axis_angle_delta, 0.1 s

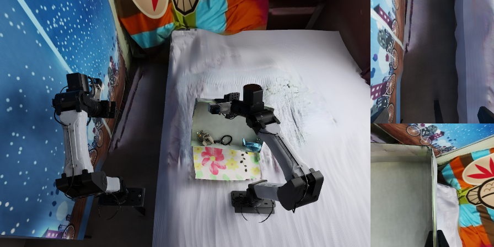R 347 -124 302, 63 64 -44, 58 -3 81, 5. L 275 351 311, 49 -1 -87, -1 -100 0, 95. Camera -196 5 981, 53 1 -85, 2 -100 0

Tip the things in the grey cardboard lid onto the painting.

right position: -1.5 0.6 1.4; rotation: 0.03 -0.98 0.19 10.2; gripper: 0.0
